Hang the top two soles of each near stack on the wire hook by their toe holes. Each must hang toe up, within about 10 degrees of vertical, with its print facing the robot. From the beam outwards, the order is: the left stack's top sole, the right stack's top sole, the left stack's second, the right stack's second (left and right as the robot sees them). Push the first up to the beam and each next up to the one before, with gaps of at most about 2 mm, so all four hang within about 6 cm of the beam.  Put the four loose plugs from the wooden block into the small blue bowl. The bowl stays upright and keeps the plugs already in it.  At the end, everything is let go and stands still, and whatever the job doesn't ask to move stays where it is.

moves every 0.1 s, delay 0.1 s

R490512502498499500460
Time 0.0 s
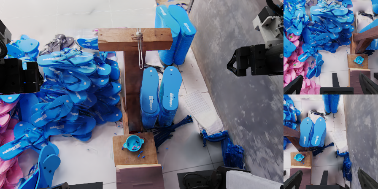C562 R573594324494587548599500513092 L431596308496590542599499511092

R480524504497497500460
R469538504495497500460
R465544501495498499476
R464547496495499499489
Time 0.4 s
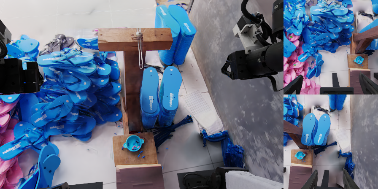C562 R561608326490591541598501522029 L431596308496590542599499511092

R466548492496501498500
R469549489497501498500
R471549487497502498500
R473550485497502498500
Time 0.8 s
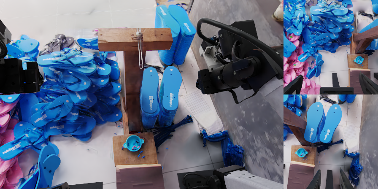C562 R550625323490593536596500527029 L431596308496590542599499511092

R474551484497502497500
R475551483498501497500
R476552483498501498500
R477554483498502498500
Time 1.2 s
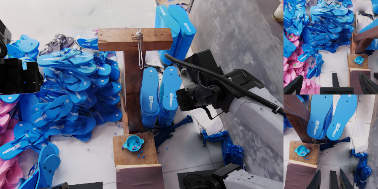C562 R538645317490594533595499532029 L431596308496590542599499511092

R477556482497502497500
R476556481496501497500
R475555481497501498500
R474555479498501498500
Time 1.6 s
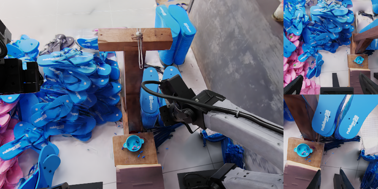C562 R529661311490595531593499536029 L431596308496590542599499511092

R475554476498501498500
R477553473498501498500
R479552472498501499500
R482551469499501499500
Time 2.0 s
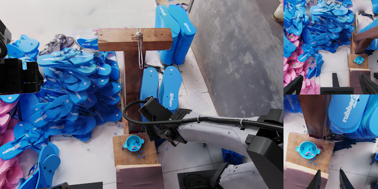C562 R517681302488595528591500541029 L431596308496590542599499511092

R485550466499500498500
R491545466500501498500
R495541469501501498500
R500534474
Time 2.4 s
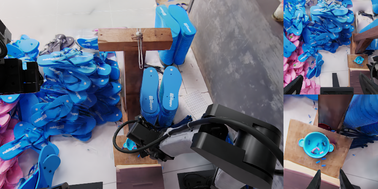C562 R511696290486595527589500546029 L431596308496590542599499511092

R503530478501502498500
R504523486501503499500
R504519491502503499500
R505511496502503499500
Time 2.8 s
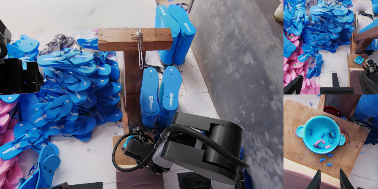C562 R511704285487595527589500546029 L431596308496590542599499511092

R505506499
R504502501
R503502501
R503502501
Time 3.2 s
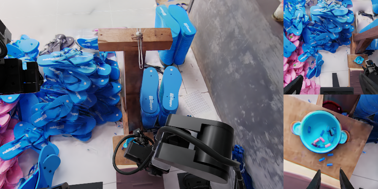C562 R511704285487595527589499546029 L431596308496590542599499511092

R503502501
R503501501
R502500501
hold
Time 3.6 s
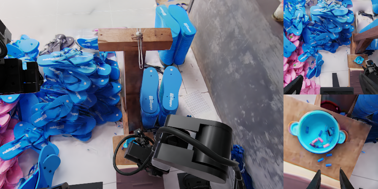C562 R512705285488595528590498544029 L431596308496590542599499511092

hold
hold
hold
R499506497
R498511496500499501500
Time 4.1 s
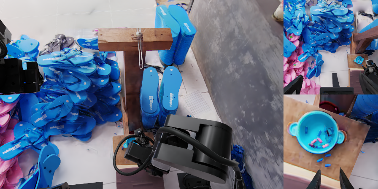C562 R512706285487595529590499545029 L431596308496590542599499511092

R499514495
R500511496
R500509497500500501500
R499508500
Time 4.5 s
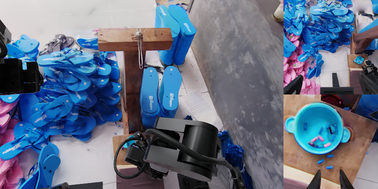C562 R511709284486595529589500545029 L431596308496590542599499511092

R501509500
R502507499
R501505500
R499504501
